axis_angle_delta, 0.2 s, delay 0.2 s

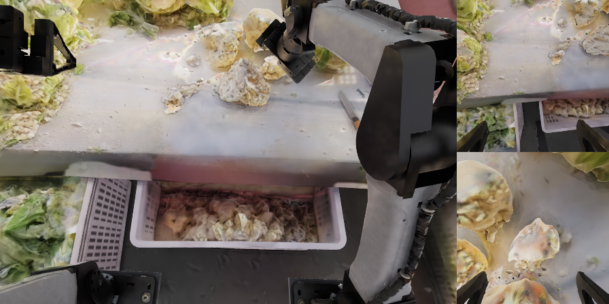R 531 -117 83, 48 5 -87, -57 -74 -35, 93. L 303 269 301, 49 -4 -87, -6 -100 2, 93. Camera 49 -5 570, 42 1 -91, 4 -100 0

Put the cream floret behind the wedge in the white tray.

right position: 2.3 0.2 -3.1; rotation: 0.54 -0.84 0.00 1.0
left position: 9.5 -4.0 -6.5; rotation: -0.01 -0.22 -0.98 22.7; gripper: 8.2
